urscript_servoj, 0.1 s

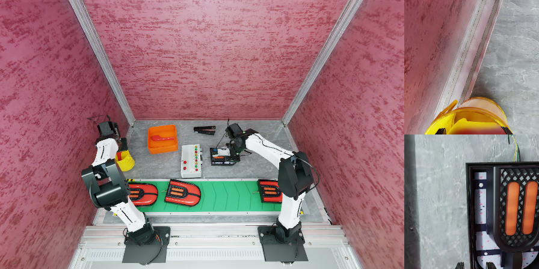R joints 28 111 89 -55 -11 -64, 356 -82 103, 10 26 -96, 99 4 12, 16. L joints 26 102 79 -33 -4 10, 408 518 142, 46 31 -83, 35 -93 -15, 40. Camera -120 67 892, 64 -1 -77, -1 -100 1
servoj([0.4890, 1.9417, 1.5586, -0.9651, -0.1901, -1.1197]) # right
rq_move(211) # right
servoj([0.4563, 1.7878, 1.3827, -0.5790, -0.0764, 0.1663]) # left
rq_move(143) # left

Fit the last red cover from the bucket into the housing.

rq_move(210) # right
servoj([0.4116, 1.7141, 1.5314, -0.7843, -0.0967, 0.1311]) # left
rq_move(255) # left
